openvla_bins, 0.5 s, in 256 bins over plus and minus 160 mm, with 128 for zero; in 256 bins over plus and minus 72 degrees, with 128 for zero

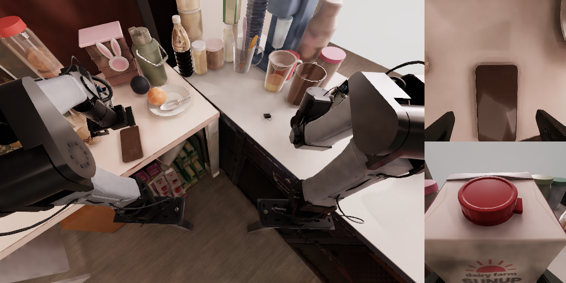R 416 -118 562, 86 -36 36, 50 74 -45, 74. L -326 -49 600, -5 25 97, 94 -32 14, 92. Camera 558, -4 -51 -86

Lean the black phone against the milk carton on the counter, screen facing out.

127 127 126 129 128 128 254 128 132 144 128 128 129 255
